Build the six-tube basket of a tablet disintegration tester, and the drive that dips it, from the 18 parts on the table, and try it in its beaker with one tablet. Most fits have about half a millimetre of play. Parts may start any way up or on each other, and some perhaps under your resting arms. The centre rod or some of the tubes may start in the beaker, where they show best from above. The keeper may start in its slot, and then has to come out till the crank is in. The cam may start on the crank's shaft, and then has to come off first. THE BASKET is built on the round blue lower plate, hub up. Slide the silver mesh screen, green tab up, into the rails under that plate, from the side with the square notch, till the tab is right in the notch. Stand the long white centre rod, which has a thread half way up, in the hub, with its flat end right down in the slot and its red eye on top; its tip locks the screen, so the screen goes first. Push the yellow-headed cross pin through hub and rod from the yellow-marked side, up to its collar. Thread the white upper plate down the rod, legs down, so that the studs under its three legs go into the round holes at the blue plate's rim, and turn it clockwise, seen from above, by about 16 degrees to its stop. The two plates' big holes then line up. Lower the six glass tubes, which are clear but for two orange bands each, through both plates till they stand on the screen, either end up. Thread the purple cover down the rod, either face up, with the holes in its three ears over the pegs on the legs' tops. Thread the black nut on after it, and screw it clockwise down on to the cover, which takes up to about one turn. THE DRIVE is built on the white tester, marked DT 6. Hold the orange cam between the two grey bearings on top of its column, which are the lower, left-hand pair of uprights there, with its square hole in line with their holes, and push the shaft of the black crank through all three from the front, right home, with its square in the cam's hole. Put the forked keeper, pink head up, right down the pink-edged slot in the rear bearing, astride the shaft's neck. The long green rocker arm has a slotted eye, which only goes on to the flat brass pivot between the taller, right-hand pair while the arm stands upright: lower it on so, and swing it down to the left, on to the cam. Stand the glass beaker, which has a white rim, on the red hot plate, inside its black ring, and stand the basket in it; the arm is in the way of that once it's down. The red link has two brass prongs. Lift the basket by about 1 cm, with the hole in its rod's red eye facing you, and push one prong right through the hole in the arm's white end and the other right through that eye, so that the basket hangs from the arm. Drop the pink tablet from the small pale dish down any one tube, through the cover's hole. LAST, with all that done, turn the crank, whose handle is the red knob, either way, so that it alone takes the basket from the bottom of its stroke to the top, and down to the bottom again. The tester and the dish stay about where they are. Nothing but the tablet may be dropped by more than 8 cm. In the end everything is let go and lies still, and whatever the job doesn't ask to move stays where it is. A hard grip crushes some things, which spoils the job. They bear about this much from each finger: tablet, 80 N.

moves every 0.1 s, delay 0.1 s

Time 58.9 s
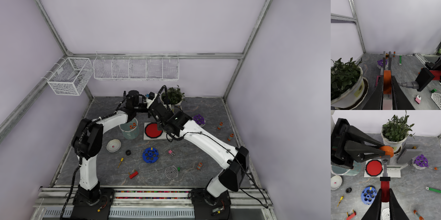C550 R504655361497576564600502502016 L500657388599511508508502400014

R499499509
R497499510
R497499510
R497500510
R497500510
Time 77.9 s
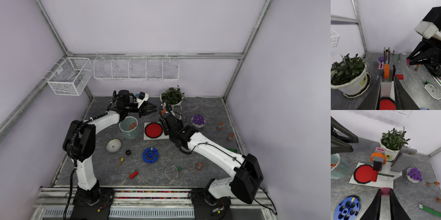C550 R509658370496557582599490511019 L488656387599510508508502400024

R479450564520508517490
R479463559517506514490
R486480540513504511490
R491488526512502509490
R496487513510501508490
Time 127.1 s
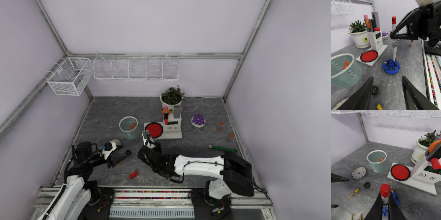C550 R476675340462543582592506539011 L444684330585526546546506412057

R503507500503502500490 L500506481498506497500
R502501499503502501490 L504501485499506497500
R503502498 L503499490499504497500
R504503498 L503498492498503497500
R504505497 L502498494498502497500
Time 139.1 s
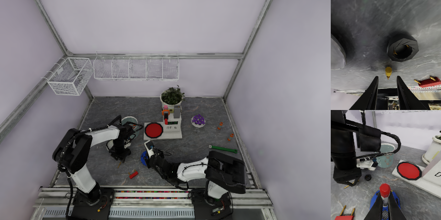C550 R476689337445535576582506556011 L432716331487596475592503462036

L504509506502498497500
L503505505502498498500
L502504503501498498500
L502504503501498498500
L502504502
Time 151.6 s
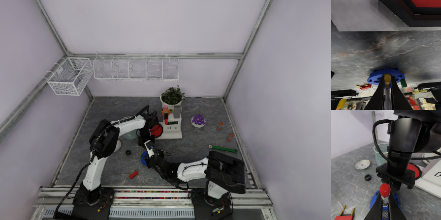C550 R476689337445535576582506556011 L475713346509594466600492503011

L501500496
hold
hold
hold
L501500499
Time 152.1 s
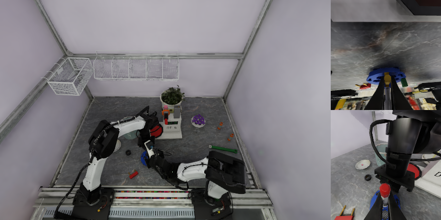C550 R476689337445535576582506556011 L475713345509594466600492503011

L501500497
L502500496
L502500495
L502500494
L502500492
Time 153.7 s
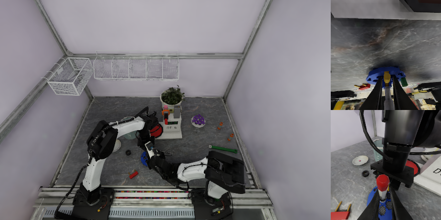C550 R478692337448539576583503556023 L475713344510594468599491504020

R493487502502500505500
R494489501501500505500
R495492501501499504500
R497495500
R499498499
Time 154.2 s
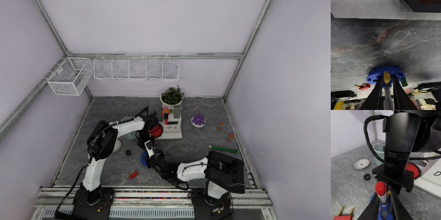C550 R476690337446535577583505556023 L475713344510594468599491504020

hold
hold
hold
L498488502
L497476504
L500466509501505493500
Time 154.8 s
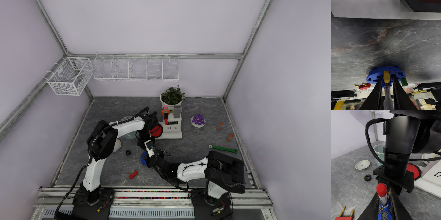C550 R476689337446534576583506556023 L475711345510594468600491504020

L503460513503511485500
R501501500500500499515 L503462515507519476500
R501501500500500499515 L504465515511525469500
R501501500500500499525 L503468511516530466500
R501501500500500499517 L503471508520532464500
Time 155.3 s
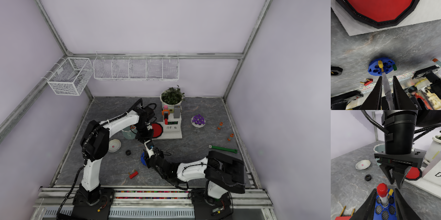C550 R476689337445535576582506556046 L476697351528592474593467484020

R507494490500500499513 L500473504525532464500
R513487481500500499505 L499473504528532464500
R534487487499505497500 L495472501533531466500
R551492497497509495500 L494471500537531466500
R570505515494516491534 L489471495540530468500
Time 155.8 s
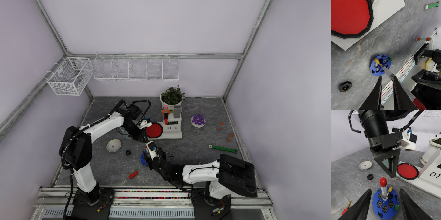C550 R482682333445533577582507556058 L471688348555582484563447444020

R580515526491519488534 L487470492542529470500
R583520533488522486518 L483470488545528472500
R581523533485521486500 L481469484547527474500
R575524534482520487500 L478471481547525477500
R570522536481519489500 L477471479547523479500
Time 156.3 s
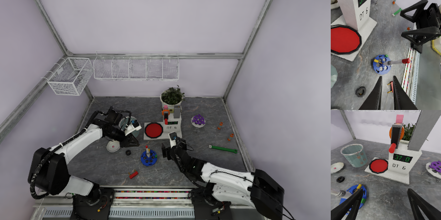C550 R516684348476546585596503526091 L460679340575566501529469410020

R560515542481518492500 L482477481540520484500
R553510547482517495500 L487481483533517487500
R547510552482516498500 L495488489521513491500
R544509555482515500500 L499495493511509493500
R540507557484514502500 L502498497506507495500
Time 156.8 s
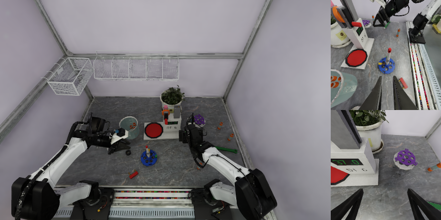C550 R540687367504563577600499496091 L454672335583554511513500401020

R538506559486514503500 L502499498503505495500
R533506552488512504500 L502499499502503495500
R529507546489510504500 L502499500501502496500
R520507532490507504500 L502500500500502497500
R514507524492506503500 L502500502
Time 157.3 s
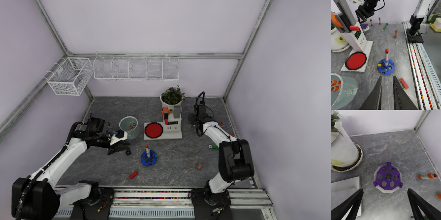C550 R558687393516574565597501475091 L454672334585551509508503400020

R505508510493503503500 L501500502
R501508502495502502500 L500499502
R499507498496501502500
R499506499497501501500
R499505500497501501500
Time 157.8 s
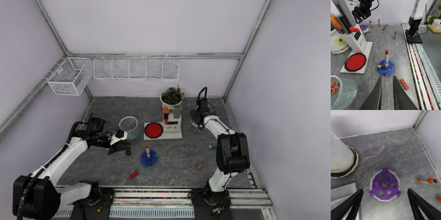C550 R559688396516577562596501473091 L454672335586550508508503400020

R499505500497501501500
R499503500
R499502500
hold
hold
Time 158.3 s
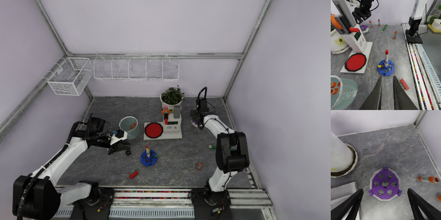C550 R559689395516578560596501472091 L454672335586550508508503400020

hold
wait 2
R500511504
R501522507500500501500
R501528508
R502528507
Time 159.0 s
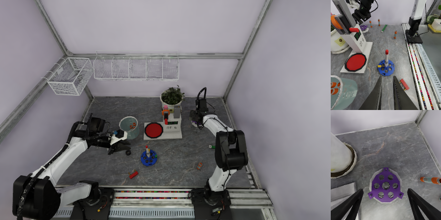C550 R559694397516579559596502472091 L454672335586550508508503400020

R502523504
R502518504
R502512503
R502508501
R502505499
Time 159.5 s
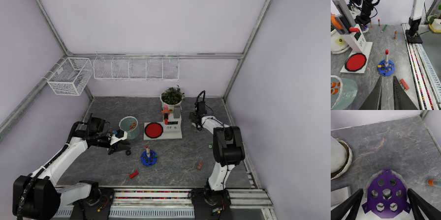C550 R559699399515579559596502472091 L454672335586550508508503400020

R502505498
R502506497
R502505497
R501502499
hold
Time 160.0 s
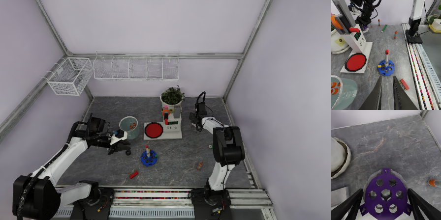C550 R560701398515579560596502472091 L454672335586550508508503400020

R500500500500500500460
R500500500499500500460
R500500499499500500460
R499501498499500500460
R499501498499500500460
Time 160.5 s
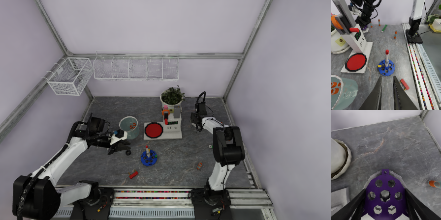C550 R560700399515578560596503472075 L454672335586550508508504400020

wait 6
R500496498
R500490498
R501486498
R501481499
R500481500
R500482502
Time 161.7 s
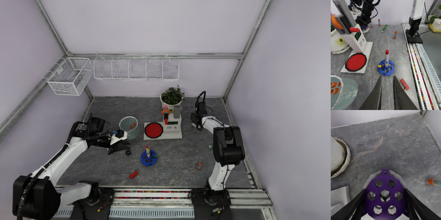C550 R560700397516581557596501472075 L454672335586550508508504400020

R500482503503500500490
R500482505504500500490
R499482505504500500490
R500482505505500500490
R500483506505500500490
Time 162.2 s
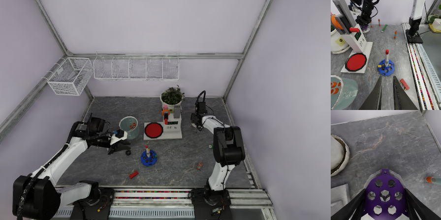C550 R560699396516582556596501472075 L454672335586550508508504400020

R500485507505500500490
R500490506504500500490
R500496504
R500499502
R500499502
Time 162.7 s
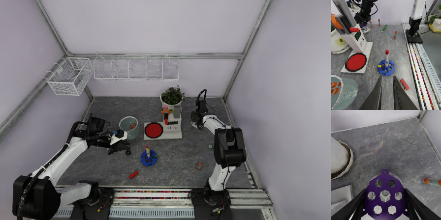C550 R560696398516580558596502472075 L454672335586550508508504400020

R501499502
hold
hold
hold
hold
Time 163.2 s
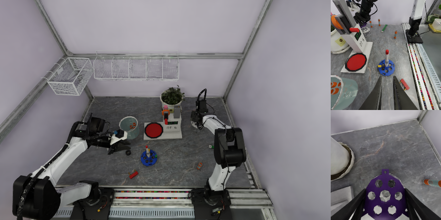C550 R560695398515579560596503472075 L454672335586550508508504400020

hold
R500502499
R500502499
R500502499
R501502499
R500502499
hold
R500502499
R499495489499502500490
R498488478499505500490
R497490457499512501490
R494495441499517501490
R495516431497520501490
R499533430497523501490
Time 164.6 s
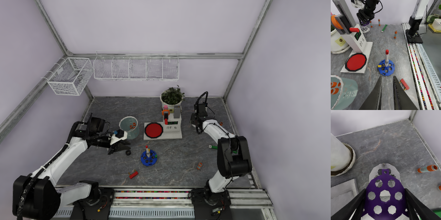C550 R557691384522577560592504461075 L454672335586550508508503400020

R503548442497521501490
R504553454498519500490
R504546475501515500490
R502539489503511500490
R502532499503507500490
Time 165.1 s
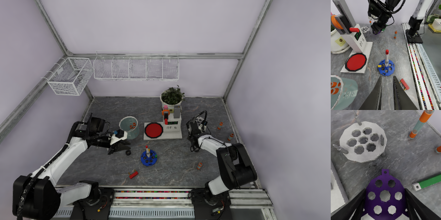C550 R557710365532580551583502445075 L454672335586550508508503400020

R501528501502505500490
R501519502502503500490
R500516501
R501512498
R501510497
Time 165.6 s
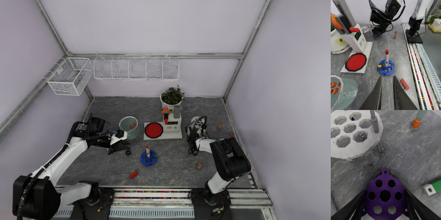C550 R556716366532578553581506442075 L454672335586550508508503400020

R502509495497501498490
R502510495497500498490
R502510494496500497490
R502510494496500497490
R502509494496500498490
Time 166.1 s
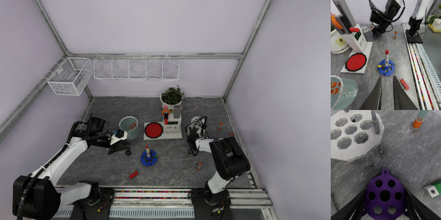C550 R556716367532578553581506442075 L454672335586550508508503400020

R502506495497500498490
R502503496
R501503496
R501503497
R500502497
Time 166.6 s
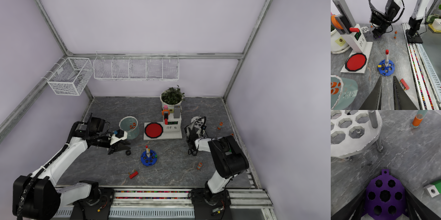C550 R557718366534578552581504441075 L454672335586550508508503400020

R500502497
R500502497
R500502498
R500502498
R500502498
R500502498
R500502498
R500502498
R500502498
R500502498
R500502498
R500502498
R500502499
R500501499500500501514
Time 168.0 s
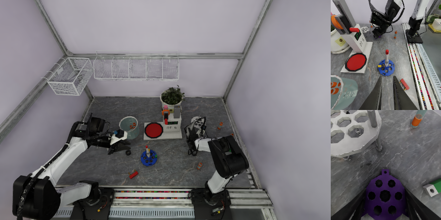C550 R557718366534578552581503441075 L454672335586550508508503400020

R499501499500500501513
R499501499500500501512
R499501499
R500501498
R500501499
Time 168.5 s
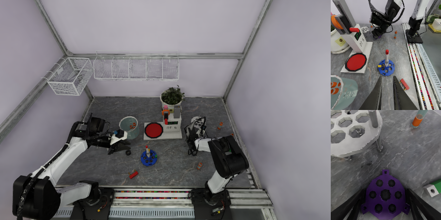C550 R557718366534578552581503442087 L454672335586550508508503400020

R500501499
R500501498
R499501498
R500502498
R500501499
R500501498
R500501499
R500501499
R497489495
R494477491
R499473495495493503460
R502469506493487506460
R508472521492474510468
R510474531492463514488
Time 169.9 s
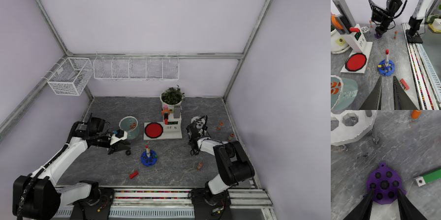C550 R559714361526587542585500448043 L454672335586550508508503400020

R508477534497453516494
R502477536504446517500
R499480536513443516500
R499481535521443516500
R500478536531445513500
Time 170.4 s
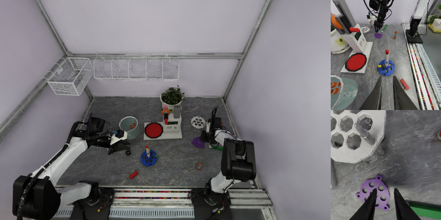C550 R569713368483590539597522492037 L454672335586550508508503400020

R501473539540448512500
R503470540548453508500
R506468541553458506500
R507467538554466502500
R507467536553472500500
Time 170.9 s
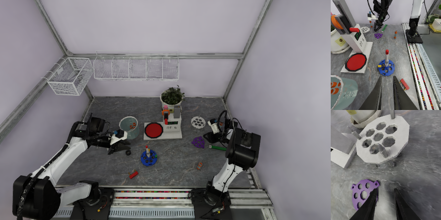C550 R572714375446566552583530547037 L454672335586550508508503400020

R506468532546479498500
R507470527540484497500
R507473523530489496500
R507476519522493496500
R506479516516495496500
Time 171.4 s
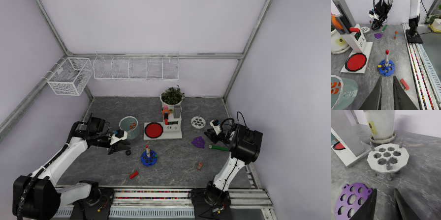C550 R573711380436546561573513567037 L454672335586550508508503400020

R506482515513497496500
R507484514512498496500
R507485514511498496500
R506487512509498497500
R505491508506499498500
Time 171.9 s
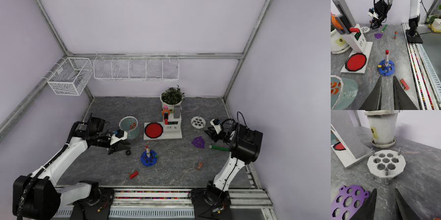C550 R574708383435543563572506569037 L454672335586550508508503400020

R502497503
hold
R499502499
R499502498
R499502498
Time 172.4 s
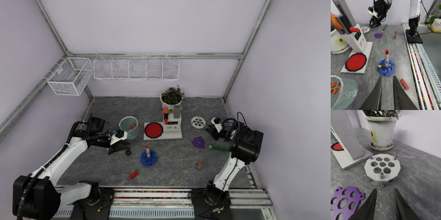C550 R575706385435541565571501570037 L454672335586550508508503400020

R499502498
R499502498
R499502498
R499502498
R499502498
R499502498
R500502499
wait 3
R492506503499500501500
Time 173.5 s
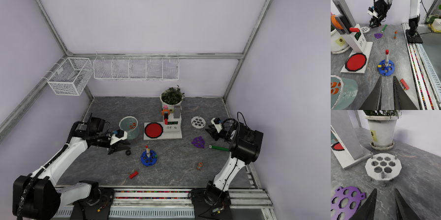C550 R574706384435541564571502570037 L454672335586550508508503400020

R483512506
R481514509499500501500
R481513512
R489508515
R493506515502502498500
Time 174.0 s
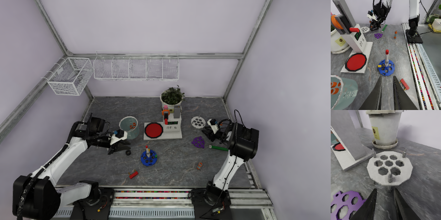C550 R568711385433541562570507571037 L454672335586550508508503400020

R496503512502502498500
R498501509502502498500
R500499507502501498500
R500499506502501498500
R499499505
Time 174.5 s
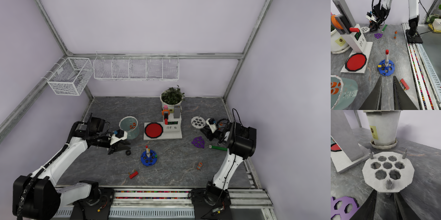C550 R567712387434540563571507570037 L454672335586550508508503400020

R500499505
R499499504
R499500502
hold
hold
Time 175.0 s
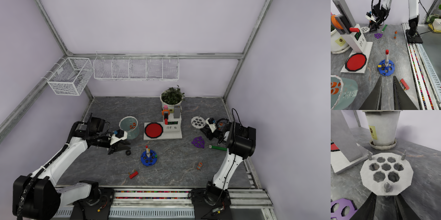C550 R567712389435540564571505570037 L454672335586550508508503400020

hold
R500500499499500500464
R500500499499500500464
R500500499499500500485
R500500499499500500494
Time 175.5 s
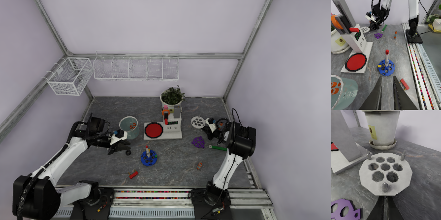C550 R567712389435540564572504570007 L454672335586550508508503400020

R499500499499500500494
R500500499499500500494
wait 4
R500488500
R500475500
R496466492
R492459486
R480456471505502499494
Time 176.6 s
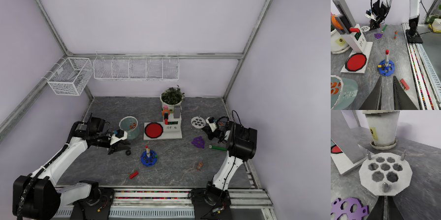C550 R567708386435543563572508569007 L454672335586550508508503400020

R469458457505504499494
R461457451504506500494
R462450458506508499494
R463445465508510499494
R463446466506511500494
